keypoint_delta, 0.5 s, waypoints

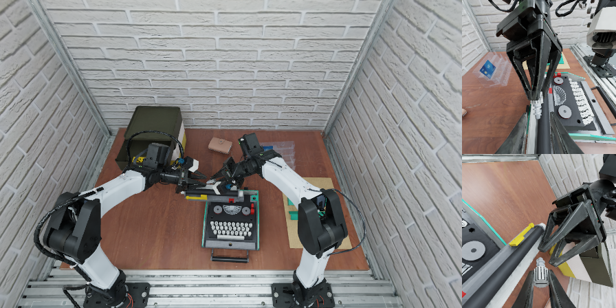R -47 716 457, -82 57 -1, -48 -70 53, 17. L -94 721 454, 95 32 1, 0 4 -100, 31. Camera 905, 1 78 63, 100 -1 0

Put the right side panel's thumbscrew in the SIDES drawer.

R500500500493489508508511491 L512507504500502503499506494
